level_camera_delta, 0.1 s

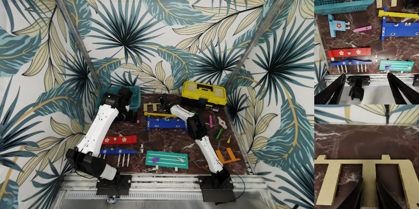R 83 878 686, -4 76 65, 100 -1 7, 30. L -165 632 384, 0 98 19, 100 0 -1, 93. Camera 893, 2 78 63, 100 -2 0

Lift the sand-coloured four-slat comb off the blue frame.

R500502500500500500470 L500500500500500500500
